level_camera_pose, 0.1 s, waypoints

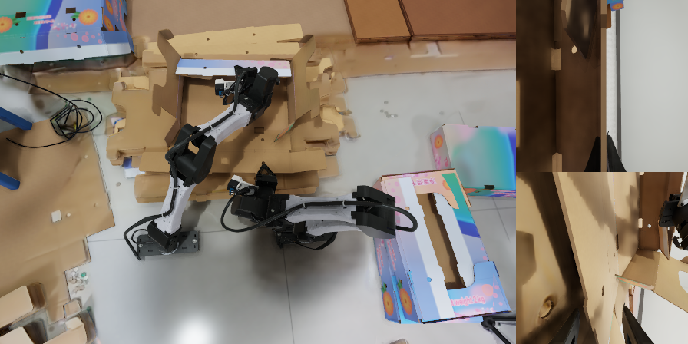R 44 892 347, -2 39 92, 13 -91 39, 38. L -47 807 692, -45 20 87, 0 -97 23, 3. Camera 1017, 3 93 36, 100 -3 0
R511723337498539592513409539038 L488702423455520587500403523003

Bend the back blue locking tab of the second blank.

R512726342498542591496409542027 L488702423455521587499403524000
